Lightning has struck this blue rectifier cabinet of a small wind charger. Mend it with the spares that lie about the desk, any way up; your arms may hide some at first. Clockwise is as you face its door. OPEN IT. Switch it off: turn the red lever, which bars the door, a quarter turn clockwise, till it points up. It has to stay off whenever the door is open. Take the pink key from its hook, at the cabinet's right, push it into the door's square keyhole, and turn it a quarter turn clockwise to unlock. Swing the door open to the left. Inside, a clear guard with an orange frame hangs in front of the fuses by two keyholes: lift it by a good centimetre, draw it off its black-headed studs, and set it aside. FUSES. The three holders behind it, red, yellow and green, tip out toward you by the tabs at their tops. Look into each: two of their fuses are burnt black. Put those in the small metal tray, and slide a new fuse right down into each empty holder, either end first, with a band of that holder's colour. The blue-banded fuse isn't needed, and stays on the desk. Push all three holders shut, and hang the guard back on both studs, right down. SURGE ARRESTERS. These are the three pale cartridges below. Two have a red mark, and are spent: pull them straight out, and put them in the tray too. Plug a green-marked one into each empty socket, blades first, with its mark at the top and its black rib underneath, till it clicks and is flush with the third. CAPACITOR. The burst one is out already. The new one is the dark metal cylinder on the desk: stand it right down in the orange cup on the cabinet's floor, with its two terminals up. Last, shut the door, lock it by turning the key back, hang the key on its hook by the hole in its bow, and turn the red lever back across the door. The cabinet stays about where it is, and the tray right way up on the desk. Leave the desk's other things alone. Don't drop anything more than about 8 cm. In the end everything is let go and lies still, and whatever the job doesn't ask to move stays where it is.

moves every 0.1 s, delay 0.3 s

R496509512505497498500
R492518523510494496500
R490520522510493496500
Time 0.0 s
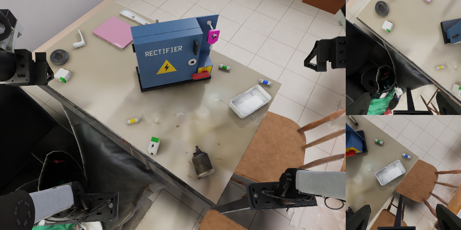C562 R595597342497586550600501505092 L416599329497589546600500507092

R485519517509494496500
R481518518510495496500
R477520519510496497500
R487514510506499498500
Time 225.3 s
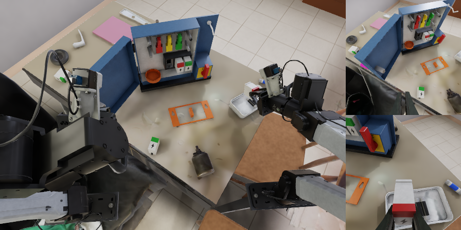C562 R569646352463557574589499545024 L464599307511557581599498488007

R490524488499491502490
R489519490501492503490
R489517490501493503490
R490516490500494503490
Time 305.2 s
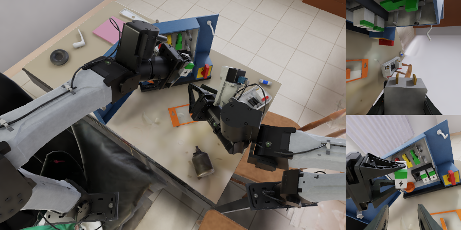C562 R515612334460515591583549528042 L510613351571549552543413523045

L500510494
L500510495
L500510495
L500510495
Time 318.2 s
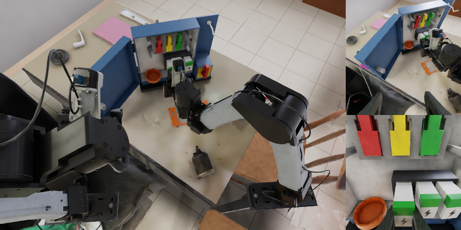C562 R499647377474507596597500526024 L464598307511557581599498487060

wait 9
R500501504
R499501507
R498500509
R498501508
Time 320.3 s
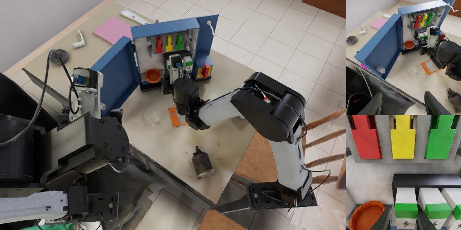C562 R498647380473508596596499527031 L464598307511557581599498487060

R507500477
R507496474
R506491474
R505485480502501503500
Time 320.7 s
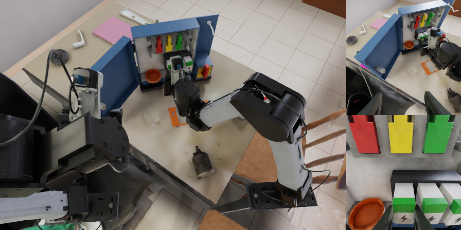C562 R499649379474509596596498527029 L464598307511557581599498487060

R505484482502502504500
R505486482502502503500
R505487481501501503500
R505486481501501503500
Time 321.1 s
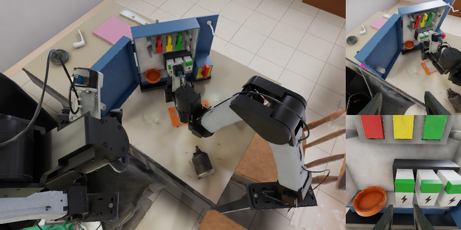C562 R500651374473510596596497527029 L464598307511557581599498487060

R505485482501501503500
R504486482501501504500
R504487485501501504500
R504487488501501504500
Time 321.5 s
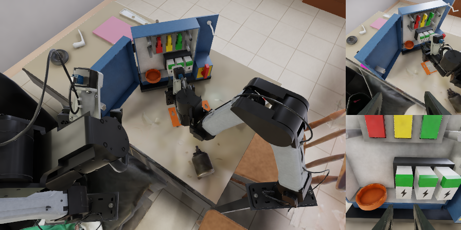C562 R501650371474510596596497526029 L464598307511557581599498487060

R503487489502501504500
R503487489502501504500
R503488489501501503500
R503490489
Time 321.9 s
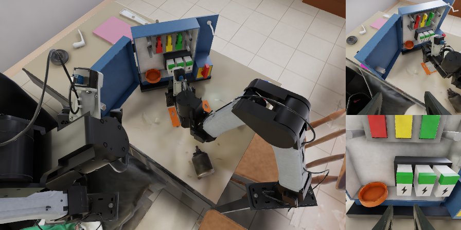C562 R501650370474510596596497526029 L464598307511557581599498487060

R502490492
R502494496
R502499498
hold
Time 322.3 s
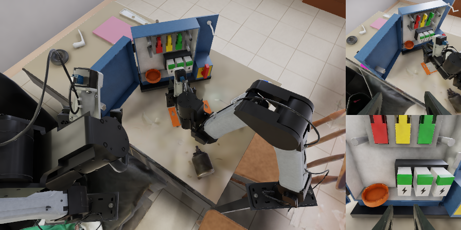C562 R501648368474508596597498526029 L464598307511557581599498487060

hold
hold
hold
hold
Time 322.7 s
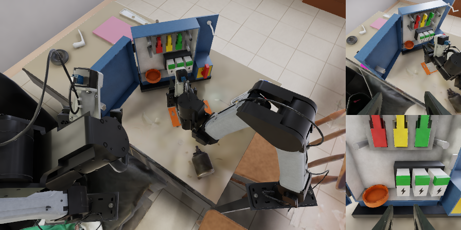C562 R502647367475508597597499525029 L464598307511557581599498487060

hold
R503496489492499498500
R506492477485499496500
R507481470482500499500
R507477470482501503500
R508484472481502503540
R505486474481503504540
R499484474481502506528
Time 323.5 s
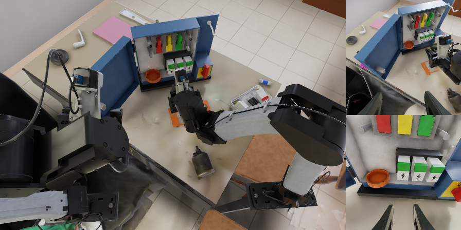C562 R505647358476530592596492528029 L464598307511557581599498487060

R495482474481502507510
R495485473480502506500
R495488472480502505500
R495491471479502505500
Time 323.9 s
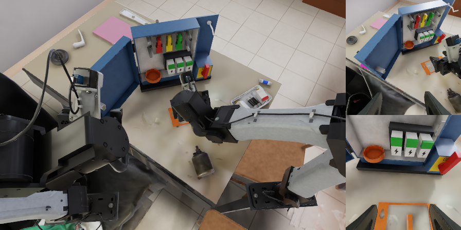C562 R511647348482551584596489527074 L464598307511557581599498487060

R495492471478502505500
R494493470478502504500
R494495469477501503500
R494497468477501503500
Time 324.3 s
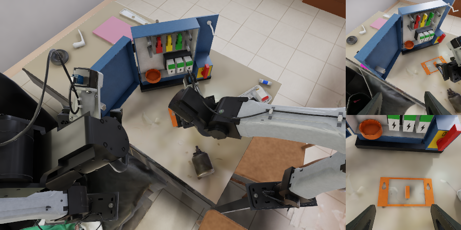C562 R516646336488573567596491527078 L464598307511557581599498487060

R495500467476501502500
R496502466476501501500
R496505465475501500500
R497508465474501499500
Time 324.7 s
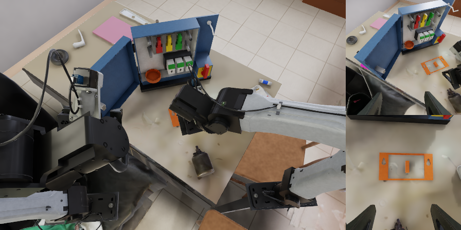C562 R519645325493588548596493526078 L464598307511557581599498487060

R497511465474501498500
R497513467474501498500
R497513471477501498500
R496511475480501499500
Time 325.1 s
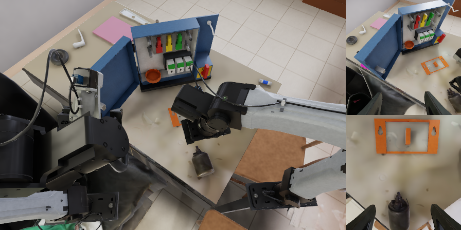C562 R523646314497597525596496526078 L464598307511557581599498487060

R496510480483501499500
R496509484486501498500
R497510487488501498500
R498509490489501498500
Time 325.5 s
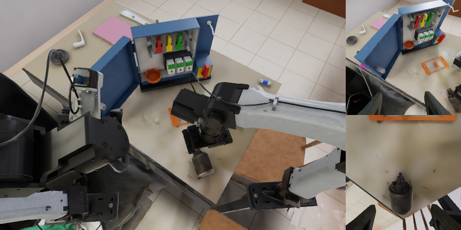C562 R524649304499600504596499526078 L464598307511557581599498487060

R499509490490501498500
R500510491490501497500
R501511491491501496500
R502511492491501496500
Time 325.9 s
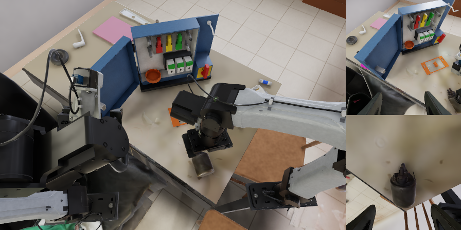C562 R524650300500600495596501526078 L464598307511557581599498487060

R501510494493501497500
R501509496494500497500
R502509497495500497500
R502509498495500497500
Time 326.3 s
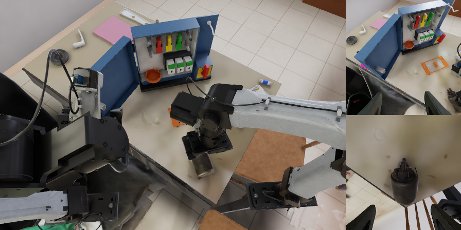C562 R524651298500599490597502526078 L464598307511557581599498487060

R502509498495500496500
R502509498496500496500
R501507499497500498500
R500503500
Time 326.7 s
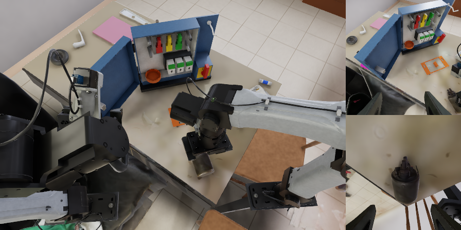C562 R524651297501599488597502526078 L464598307511557581599498487060

hold
hold
hold
hold
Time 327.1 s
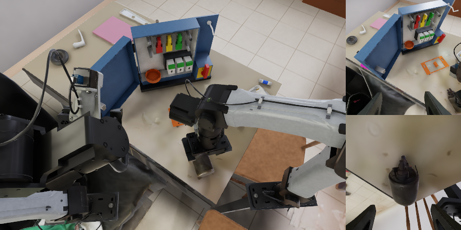C562 R524653297503599485597501525078 L464598307511557581599498487060

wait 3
R499509500500499500500
R499518499501497500500
R500523498501497499500
R501520498501497499500
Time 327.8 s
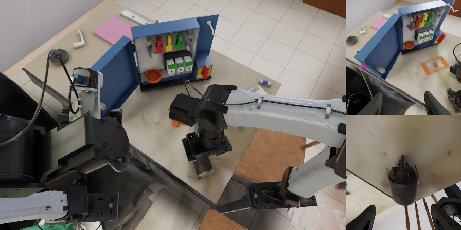C562 R525654297503599485597501525078 L464598307511557581599498487060

R501515499501497500500
R500512499501497500500
R499511499
R499510499
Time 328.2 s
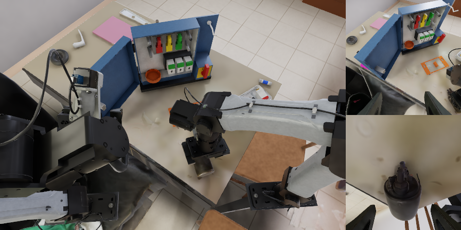C562 R525661297504599484596500527078 L464598307511557581599498487060

R499506499
R499506499
R498507499
R499508498
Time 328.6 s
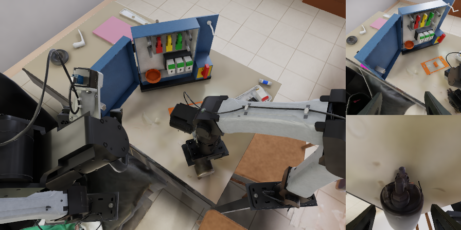C562 R525665296504599484596500528078 L464598307511557581599498487060

R499506498
R498503498
R498501499
R498500499
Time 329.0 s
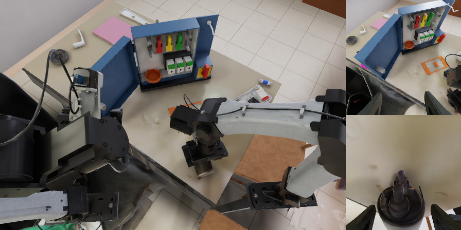C562 R526667296504599484596500528078 L464598307511557581599498487060

R498500499
R498500499
hold
hold
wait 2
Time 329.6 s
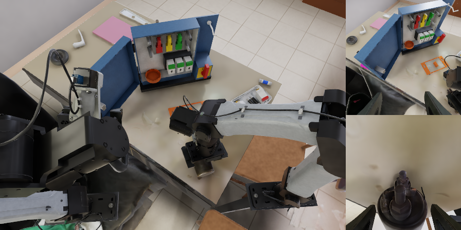C562 R525667296504599484596501529078 L464598307511557581599498487060

hold
R500500501501500500460
R500500501501500500460
R500500500500500500481
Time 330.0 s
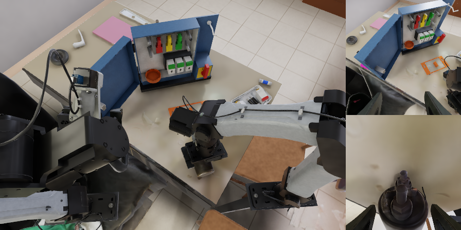C562 R525667296504599485596500529078 L464598307511557581599498487060

R502500500500500499489
R502500500500500499489
R502500500500500499489
R502483500
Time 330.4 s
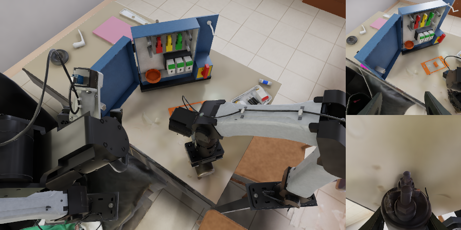C562 R525667296504599485596501529050 L464598307511557581599498487060

R502466500
R494457508506500503490
R474452519514500512490
R465456527521501517490
R468462530524502516490
R470468532526503515490
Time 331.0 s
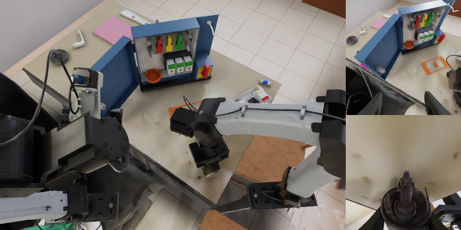C562 R529663296512598486595493530050 L464598307511557581599498487060

R470469535528503514490
R471467536529503515490
R472464536530503515490
R474464537530503515490
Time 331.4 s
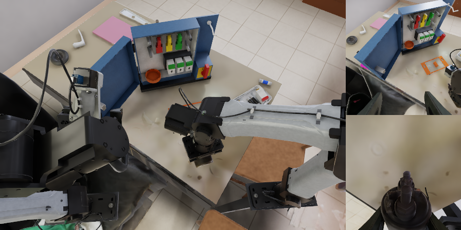C562 R522659303504600506595495531050 L464598307511557581599498487060

R478465536530503514490
R481466537530504513490
R483465537531504512490
R483463537532504512490
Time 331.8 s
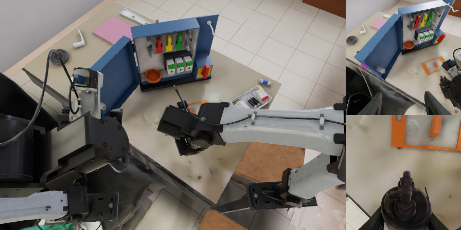C562 R513657311493595532595497531050 L464598307511557581599498487060

R483461538532504511490
R485461538532504510490
R485461539533504510490
R487463539533505508490
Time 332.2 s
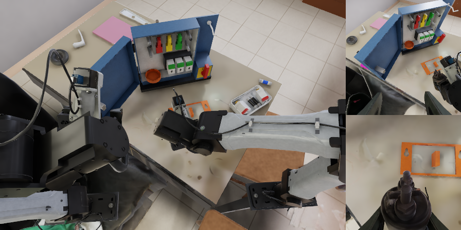C562 R506655320484583554595499530050 L464598307511557581599498487060

R490466539533506506490
R491468538532506505490
R493468537531507504490
R494467536531507503490
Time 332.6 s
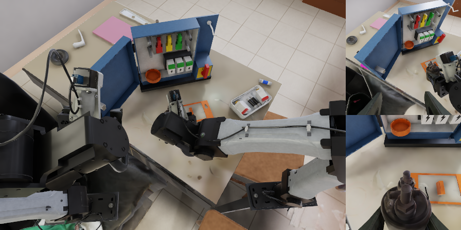C562 R499650329474562574595504530050 L464598307511557581599498487060

R495467536530508503490
R496469538529509502490
R496472539527509501490
R501477528519508498490
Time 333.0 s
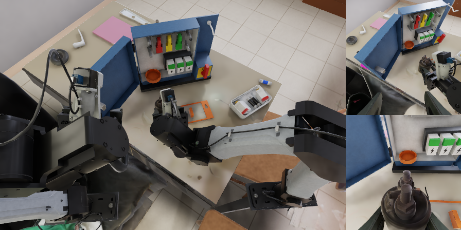C562 R491647338468535588595505532050 L464598307511557581599498487060

R501481527511506496490
R497477527508504501490
R492471529507503507490
R489466523506502509490
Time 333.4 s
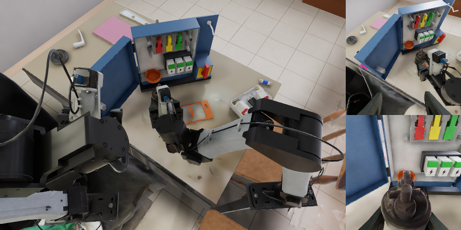C562 R490647347472515595596497529050 L464598307511557581599498487060

R486463519506500511490
R484462518506500512490
R485463520506500512490
R487464520505501511490
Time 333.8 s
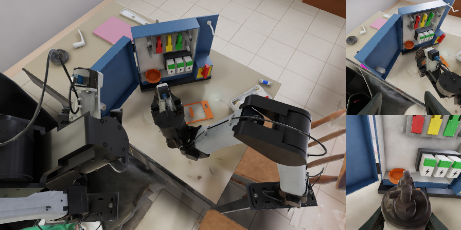C562 R491650352475515596596490526050 L464598307511557581599498487060

R487463519505501512490
R487462519505501512490
R487464519505501512490
R488464517505501511490
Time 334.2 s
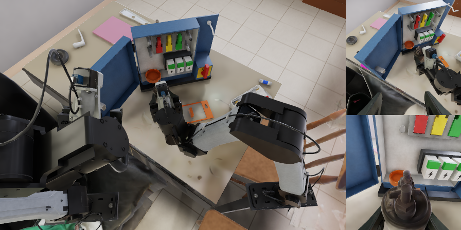C562 R490651355475515596596490527050 L464598307511557581599498487060

R489464514505501511490
R490462512505500511490
R489461511506500511490
R490461511506501511490
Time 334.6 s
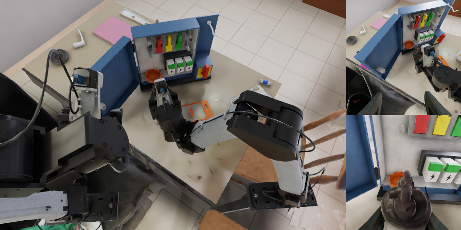C562 R489651357475515596596491526050 L464598307511557581599498487060

R490461511506501511490
R492465509505501510490
R495474506503501508490
R498482502502500505490
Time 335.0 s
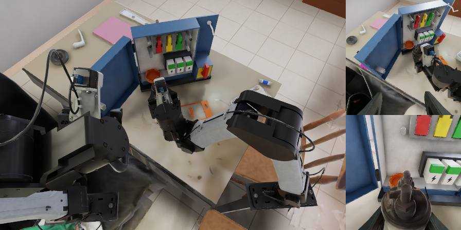C562 R488649358474513596596492527050 L464598307511557581599498487060

R499485501502500504490
R500487500501500503490
R500488500
R500490500
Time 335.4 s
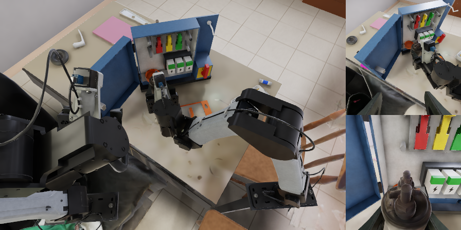C562 R487645360475509596597496526050 L464598307511557581599498487060

R500493500
R500498500
hold
hold
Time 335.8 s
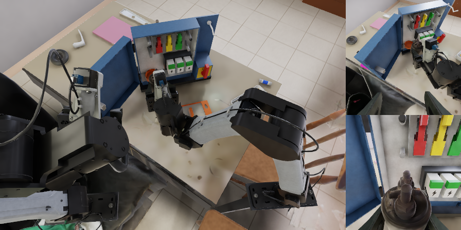C562 R487642360474508596597498526050 L464598307511557581599498487060

hold
hold
R498502508
R496504515500500501490
